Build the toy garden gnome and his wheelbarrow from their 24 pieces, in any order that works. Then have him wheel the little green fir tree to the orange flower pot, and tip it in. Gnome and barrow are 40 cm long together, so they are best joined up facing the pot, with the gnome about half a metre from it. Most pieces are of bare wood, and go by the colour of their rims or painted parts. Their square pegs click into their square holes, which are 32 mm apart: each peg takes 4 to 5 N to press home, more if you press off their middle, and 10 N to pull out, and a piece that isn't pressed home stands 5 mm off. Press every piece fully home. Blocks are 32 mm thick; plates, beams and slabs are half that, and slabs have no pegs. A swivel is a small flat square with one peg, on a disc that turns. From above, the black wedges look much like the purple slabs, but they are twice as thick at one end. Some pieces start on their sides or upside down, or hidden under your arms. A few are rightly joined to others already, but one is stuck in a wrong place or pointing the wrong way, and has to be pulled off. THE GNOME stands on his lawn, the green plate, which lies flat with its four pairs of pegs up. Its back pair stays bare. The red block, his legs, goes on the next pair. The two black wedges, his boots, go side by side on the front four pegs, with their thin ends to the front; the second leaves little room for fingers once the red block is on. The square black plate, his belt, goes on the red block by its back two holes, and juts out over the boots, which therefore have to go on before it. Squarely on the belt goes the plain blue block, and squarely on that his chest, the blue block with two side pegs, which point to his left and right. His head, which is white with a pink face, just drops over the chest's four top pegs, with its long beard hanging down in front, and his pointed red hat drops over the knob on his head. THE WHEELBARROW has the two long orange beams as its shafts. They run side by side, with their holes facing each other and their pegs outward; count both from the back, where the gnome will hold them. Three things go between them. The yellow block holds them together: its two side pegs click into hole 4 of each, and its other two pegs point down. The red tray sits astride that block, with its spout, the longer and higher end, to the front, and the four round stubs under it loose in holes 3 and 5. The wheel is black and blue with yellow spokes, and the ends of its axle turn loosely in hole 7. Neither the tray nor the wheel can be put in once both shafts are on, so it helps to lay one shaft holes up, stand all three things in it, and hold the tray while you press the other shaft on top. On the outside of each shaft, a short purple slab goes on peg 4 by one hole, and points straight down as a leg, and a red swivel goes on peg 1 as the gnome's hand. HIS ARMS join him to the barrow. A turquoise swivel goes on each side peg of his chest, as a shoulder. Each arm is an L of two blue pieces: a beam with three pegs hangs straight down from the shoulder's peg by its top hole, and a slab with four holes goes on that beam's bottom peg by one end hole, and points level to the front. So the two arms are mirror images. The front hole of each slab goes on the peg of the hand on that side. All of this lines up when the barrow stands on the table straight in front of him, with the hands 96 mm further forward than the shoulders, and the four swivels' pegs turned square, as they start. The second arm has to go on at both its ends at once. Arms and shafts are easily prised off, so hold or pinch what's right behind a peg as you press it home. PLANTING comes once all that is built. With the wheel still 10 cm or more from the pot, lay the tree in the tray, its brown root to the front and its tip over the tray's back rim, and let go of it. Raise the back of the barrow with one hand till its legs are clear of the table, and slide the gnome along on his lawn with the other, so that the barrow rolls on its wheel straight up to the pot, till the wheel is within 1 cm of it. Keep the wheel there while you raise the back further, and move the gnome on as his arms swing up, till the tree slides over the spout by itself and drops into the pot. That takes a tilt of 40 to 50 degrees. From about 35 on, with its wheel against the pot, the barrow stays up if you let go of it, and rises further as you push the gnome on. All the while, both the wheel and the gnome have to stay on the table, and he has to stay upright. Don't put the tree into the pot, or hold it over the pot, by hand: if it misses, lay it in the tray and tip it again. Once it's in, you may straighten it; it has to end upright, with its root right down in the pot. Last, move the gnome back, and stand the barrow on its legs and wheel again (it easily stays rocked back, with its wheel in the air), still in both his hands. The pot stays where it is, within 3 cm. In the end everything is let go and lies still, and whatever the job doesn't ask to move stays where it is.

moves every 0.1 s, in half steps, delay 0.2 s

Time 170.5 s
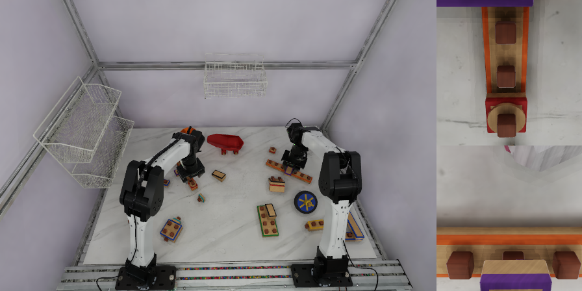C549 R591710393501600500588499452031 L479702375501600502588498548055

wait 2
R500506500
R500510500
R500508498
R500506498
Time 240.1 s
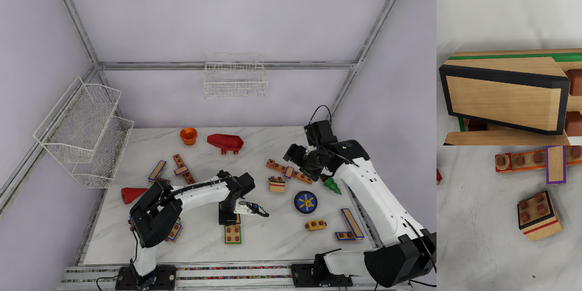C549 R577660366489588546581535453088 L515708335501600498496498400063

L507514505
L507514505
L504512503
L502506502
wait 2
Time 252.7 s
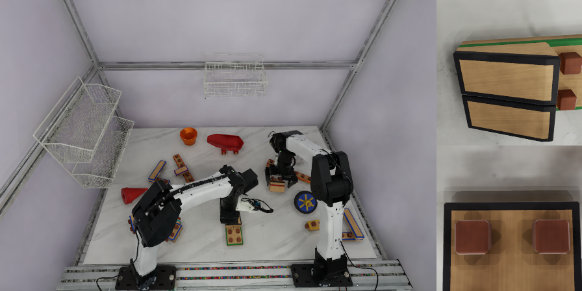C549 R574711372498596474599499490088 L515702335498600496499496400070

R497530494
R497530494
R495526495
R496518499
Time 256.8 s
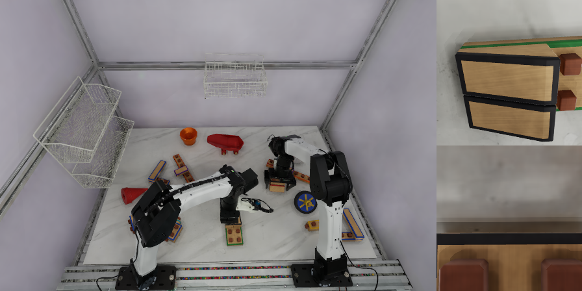C549 R574716371498597474599500490079 L516702335498600496499496400070

R500500500498500500460
R500500500498500500460
R500500500498500500460
hold
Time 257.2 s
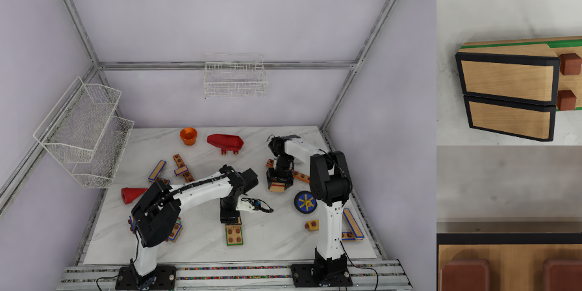C549 R574716371498597474599500490063 L516702335498600496499496400070

hold
hold
hold
hold
hold
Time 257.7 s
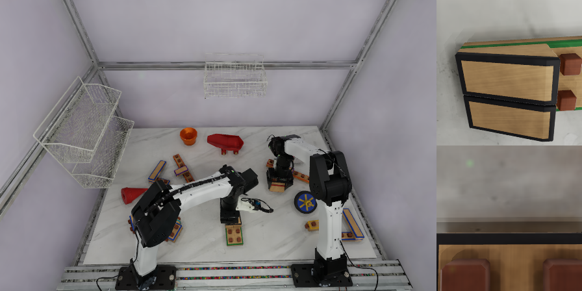C549 R574716371498596474599500490063 L516702335498600496499496400070

L482486520503492496500
L467472541509484491500
L454462552510478487500
L441460556512474486500
L438466550512474486500
L443476542511478491500
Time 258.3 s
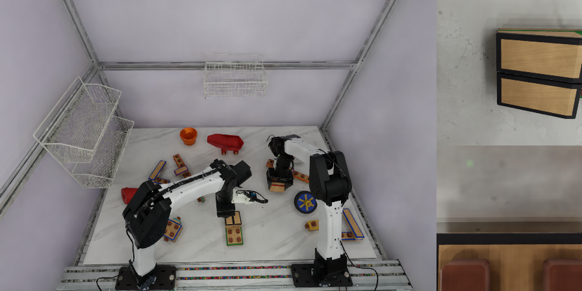C549 R574716371498596474599500490063 L512696341505600501507501400070

R500490500 L443476540511478491500
R498478500 L441476540513478490500
R498472500 L440478536513478490500
R494452497502500498490 L436476534515476490500
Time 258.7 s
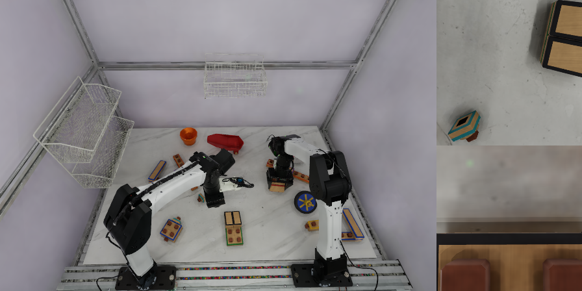C549 R574716371498596473599500490063 L502690348511599509521506402070

R491436495505498495490 L436474534517476490500
R489430493505498493490 L440478532515478490500
R470426486513494488490 L435476531517478492500
R455420480520492483490 L433476531517476492500
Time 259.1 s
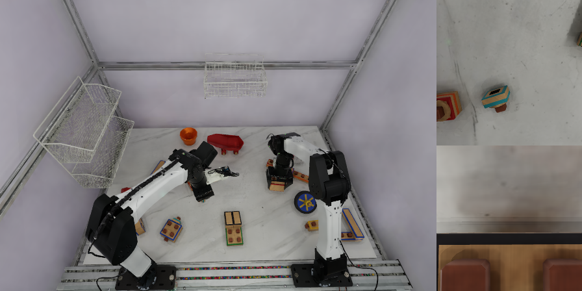C549 R572713371497596472599500490063 L492684354515597519535513407070

R453422478522492481490 L439480526515478492500
R448426472528494480490 L437478524517478494500
R452436470529496478490 L436478520517478494500
R456446471531498478490 L436482518517478494500
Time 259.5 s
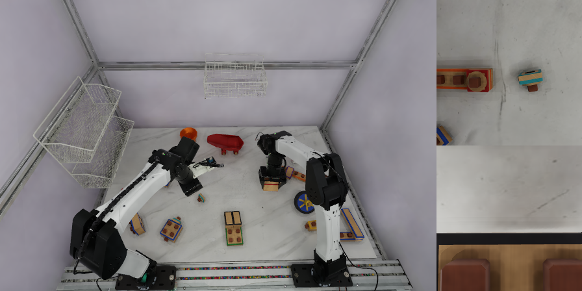C549 R563706367503597475600495496063 L481678358517594530548519414070

R452450468536498479490 L434478517520478495500
R452454468540498483490 L433478515520476495500
R456454471542500484490 L437480514518478496500
R452454474547500490490 L433480513520476497500
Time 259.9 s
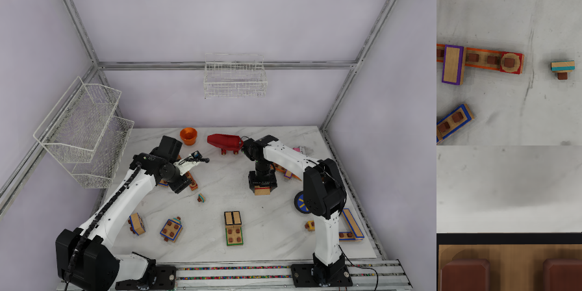C549 R553702360514598484599486501063 L470673359516590541559524423070

R450456474550500494490 L433482509520476497500
R455460476548502496490 L436484506520478497500
R452460472549502502490 L434480504522476499500
R452462472551502506490 L432478503522476499500
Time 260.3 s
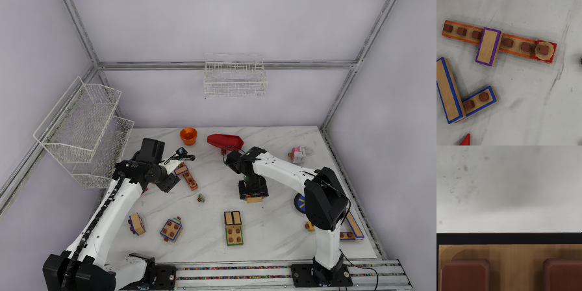C549 R543700351520598499598480504063 L459668359512585551569529434070

R458464473549502508490 L438482502520478499500
R454464472552502513490 L459490507514486500500
R454464470553504517490 L483502512508494501500
R458466475549504520490 L496510515
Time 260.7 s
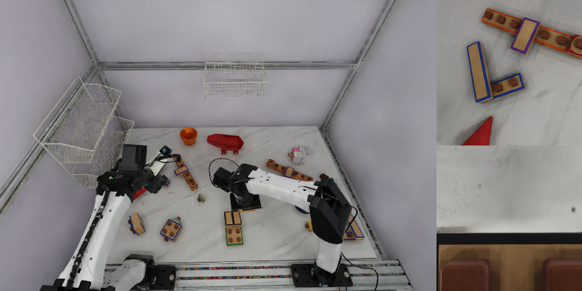C549 R535699341521597514597478506063 L449663358506579561578535448070

R456466471547504524490 L498512514
R458470473548504528490 L498510512
R462470473546504528490 L498510512
R471466492538506525490 L498510512
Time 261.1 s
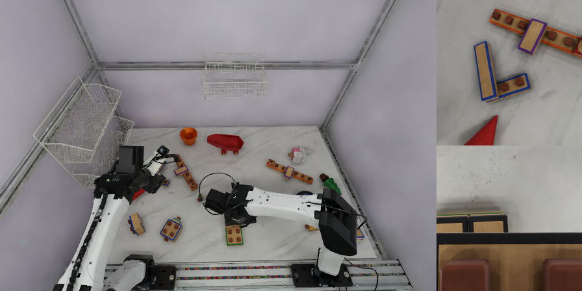C549 R528700331516594529598482507063 L448662358505578562578536449070

R474472505534508526490 L498510512
R477478509530508526490 L498510512
R482482504529506524490 L498510512
R478480501527504523490 L498510512
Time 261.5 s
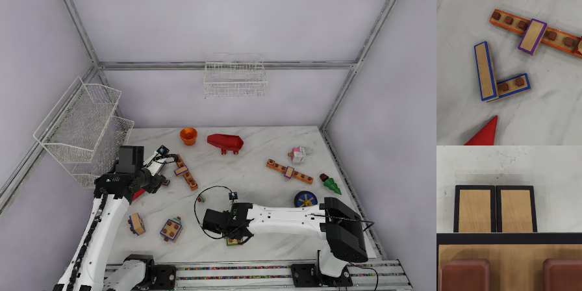C549 R525701325510592538599487506063 L448663358505578562578536449070

R477472509525504523490 L497506510
R480472517523504521490 L497506506
R486476520521504520490 L497504504
R488478520520504518490 L496504502
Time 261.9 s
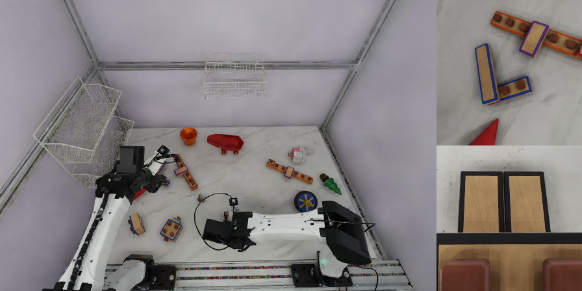C549 R524704322506590542599490506063 L448663359505577563578536449070

R488480518520502516490 L496504502
R486478518520502516490 L496504502
R488476518520502516490 L496504502
R490472519518504514490 L496504502
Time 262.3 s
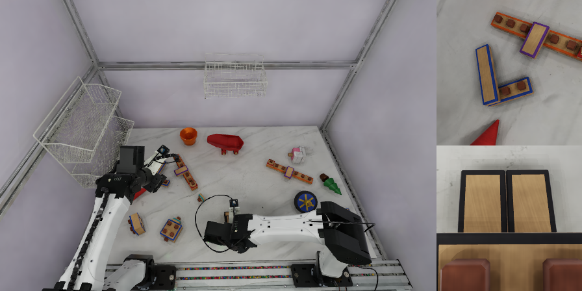C549 R523706322505590544600492505063 L448663359505577563578536450070

R490470519518504514490 L496504502
R490468519518504512490 L496504501
R490468519518502512490
R492468519518502512490
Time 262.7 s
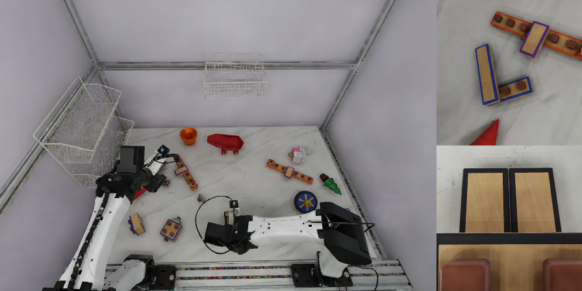C549 R523707322504590544600493505063 L448663359505577563578536449070

R492468519518502512490
R492468519518502512490
R492468519515502510490
R494468519515502510490
R494468517515502510490
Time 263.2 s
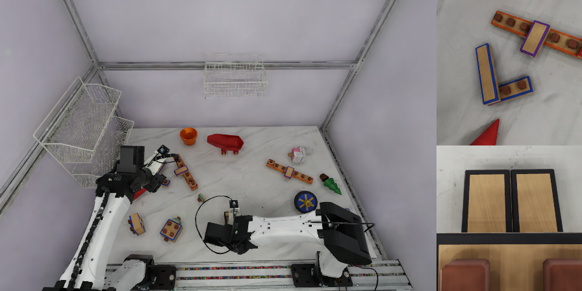C549 R523707322503589545600494505063 L448664359505578563578536450070

R494468519515502510490
R494468519515502510490
R494468517515502510490
R494468517515502510490
R494468519515502510490
R494468519515502510490
R494468519515502510490
R494468519515502510490
R494468517515502510490
R494470517515502510490
R494476513511502509490
R497484508509502505490
R497488506509502505490
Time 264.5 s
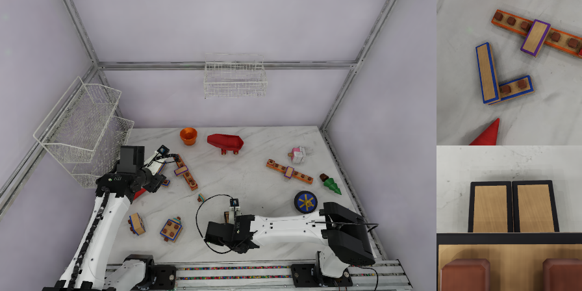C549 R522704323501588548600496505063 L448664359504578563578536450070

R497488506507502505490
R500494502507498505490
R504502498507494505490
R504510498507494505490
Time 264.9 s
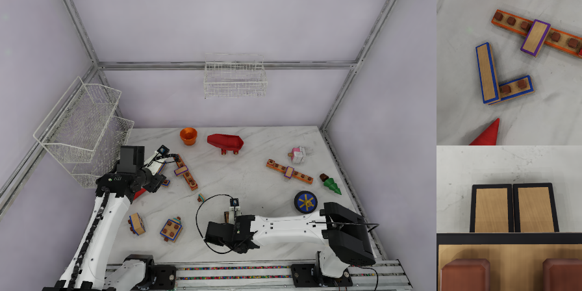C549 R522704323501588548600496504063 L448664359504578563578536450070

R496512501507496505490
R489510505507498507490
R489506505507498505490
R493508509506498503490
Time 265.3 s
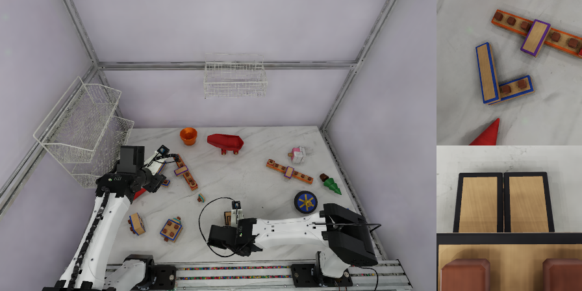C549 R524707322500588548600496505063 L448664359504578563578536450070

R496510513
R498510512
R499508510
R498508514
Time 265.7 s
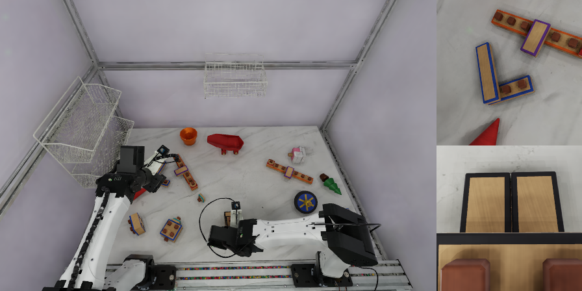C549 R523708323498587549600499506063 L448664359504578563578536450070

R501508520
R501508520
R502508516
R502506512
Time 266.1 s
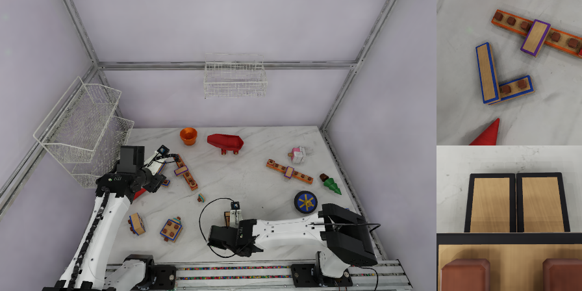C549 R522709323497587549600500506063 L448664359504578563578536450070

R501506510
R501506510
R501506510
R501506510
R501506510
R503504510
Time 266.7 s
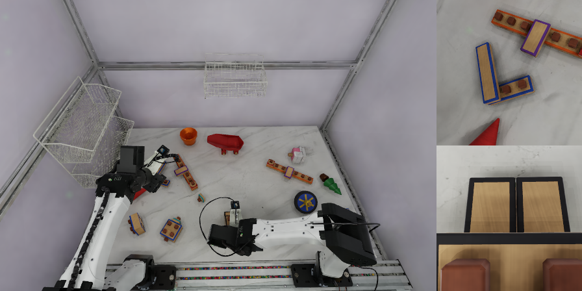C549 R522709324497587549600499507063 L448664359504578563578536450070

R503502508
R501500506
hold
hold
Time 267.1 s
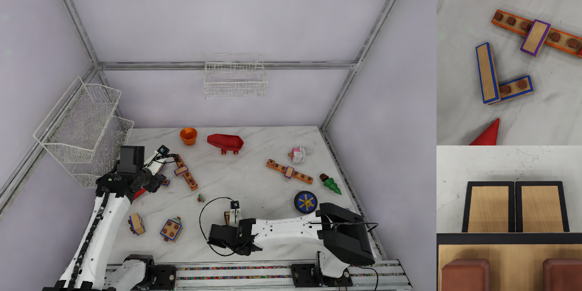C549 R522710324498586550600499507063 L448664359504578563578536450070

hold
hold
hold
R500498502
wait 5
R500504500
R500508500
R500508500
R502508500
R502506500
R502504500
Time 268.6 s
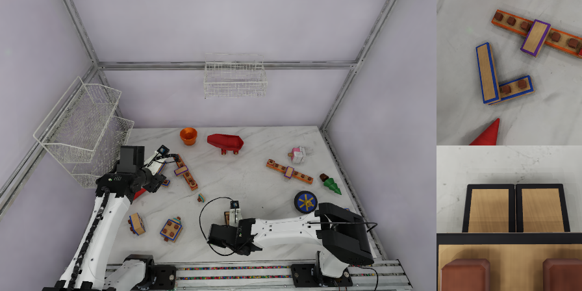C549 R522710325498586551600498507063 L448664359504578563578536450070

R504508498
R505512495498500498490
R505512495
R505510493496500497490
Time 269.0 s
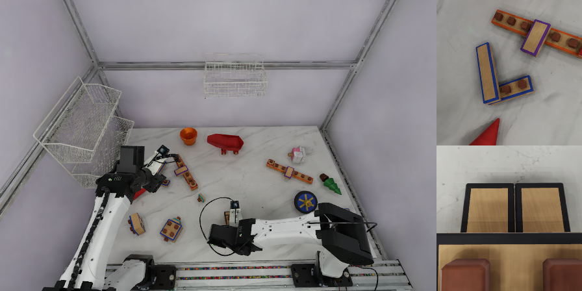C549 R523711325498586551600498507063 L448664359504578563578536450070

R505508493
R505508493
R503506494
R503506494
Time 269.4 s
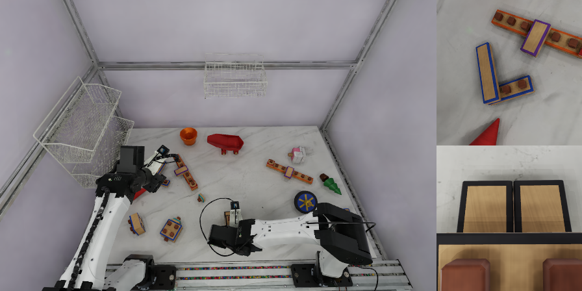C549 R523712325498586551600498507063 L448664359504578563578536450070

R503506494
R503504494
R503504494
R503504494
R503504494
R503504494
R503504496
R503504496
R503504496
R501504496
R501504496
R501504496
R501504496
R501504496
R501504496
R501504496
R501504496
R501502496
R501504496
R501504496
R501502496
R510516487493500495490
R522530479487500492490
R529540472484500488490
R534548467480500486490
R540554465480500484490
R540552465480500484490
R544554462478500483490
R547556460475498481490
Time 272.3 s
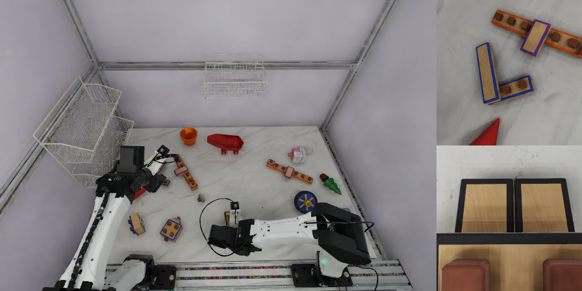C549 R523713325499586550600498507063 L448664359504578563578536450070

R551558457475498479490
R553562455473498477490
R556566452473498475490
R560570450471498476490
R558570450471498476490
R558570450471498476490
R558570450471498476490
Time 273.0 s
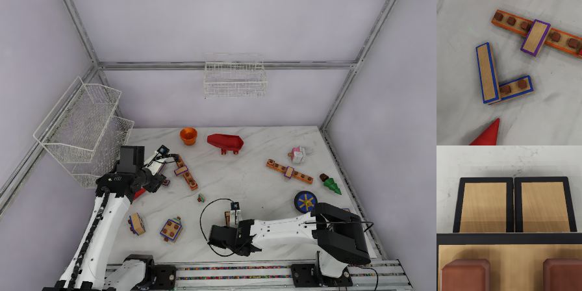C549 R523713325498587550600498507063 L448664359504578563578536450070

R558570450471498476490
R558570450470498474490
R558570450471498476490
R558570450471498476490
R558570450470498474490
R544552464477498481490 L495528493487502508518
R529536476484500488490 L490554483472502516518
R515518488493500493490 L483576474459504523509
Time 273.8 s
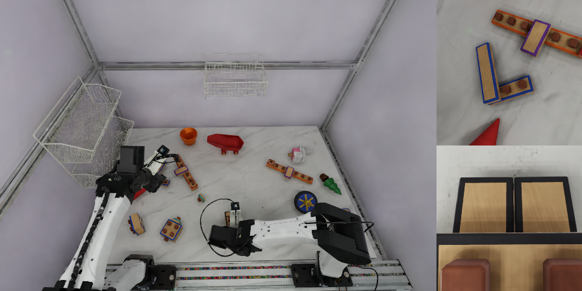C549 R523713325498587550600498507063 L448664359504578563578536450074

R502502498500500500490 L477592465449504527500
R502502498500500500526 L474588457449506529500
R501504496498500498526 L476580451449508529500
R501504496498500498522 L475576445447510529500
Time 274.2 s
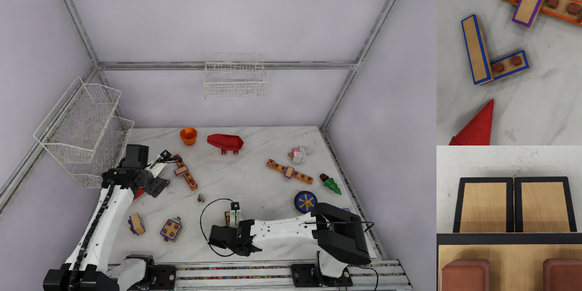C549 R523713325498587550600498507064 L445673357498587550575534443087

L474572441447510529500
L472566437445512529500
R496496501 L471562433445514529500
R495482495 L471554431443516529500
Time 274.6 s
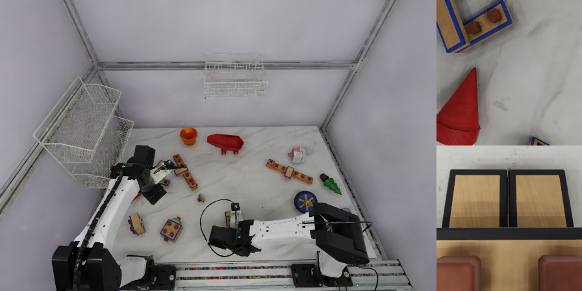C549 R524714324500587549600496507087 L441683352488595530569530434087

R492470487 L471550429443516529500
R493440479 L471540431445516527500
R493418475501500506500 L471532433449516525500
R494414472501500508500 L476524439454514520500
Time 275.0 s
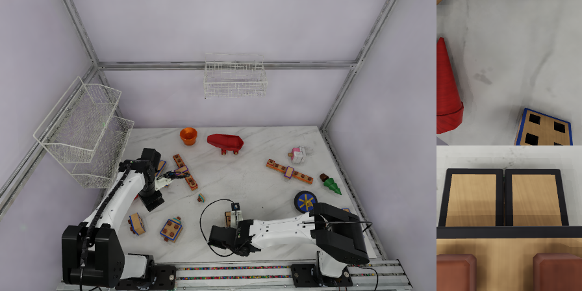C549 R524713324502587548600494507087 L438690346477597510561522424087

R500436482503500508500 L476520437452516522500
R503464490 L473520435448518523500
R505482493 L478516442456514520500
R499484496 L477514445458512518500
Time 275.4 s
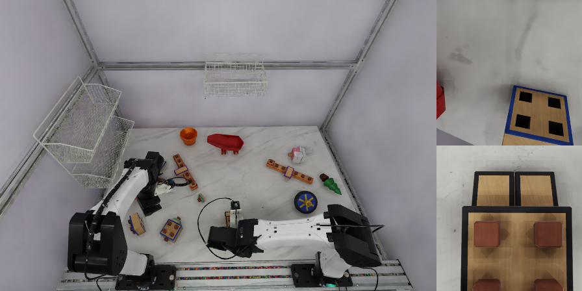C549 R523704321499587549600496507087 L434694340469595495555514417087

R496484497 L477512448462510515500
R494484497503500506500 L479512450463510513500
R494484497503500506500 L482514452467508510500
R494484497503500506500 L484514458473508510500
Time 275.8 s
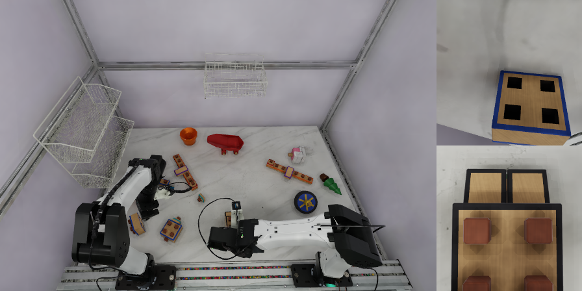C549 R524704321501588548600495507087 L432696337463592485550506414087

R494484497503500506500 L485514462477506509500
R492484497503500506500 L485516466479506507500
R492484497503502506500 L486516472481504507500
R492484499503502508500 L487512475483504506500
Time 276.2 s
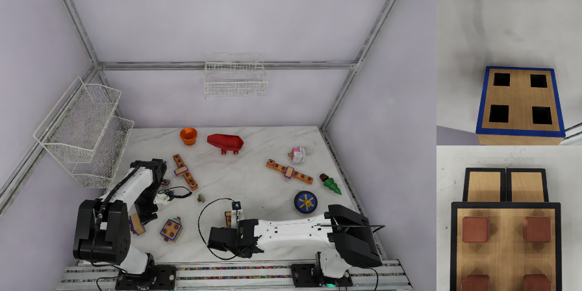C549 R524704320501588548600495507087 L431698333460590480547502412087

R492484499503502508500 L489508477485502506500
R492484499503500506500 L491504479485502506500
R492484501503500506500 L493502479484502504500
R492484501503500506500 L493500477484502504500
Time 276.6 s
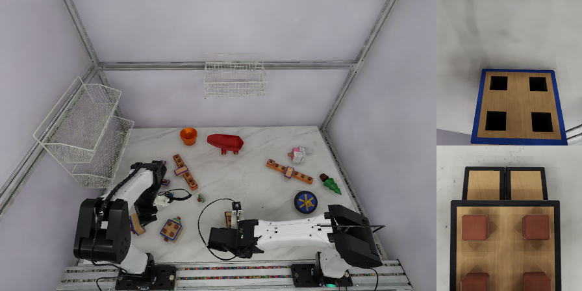C549 R525704320501588548600495507087 L430700333459589480546501411087

R492484501503500508500 L493500477484502504500
R492484499503500508500 L493500477484500504500
R492484501503500506500 L493500477484500504500
R492484501503500506500 L493500477484500504500
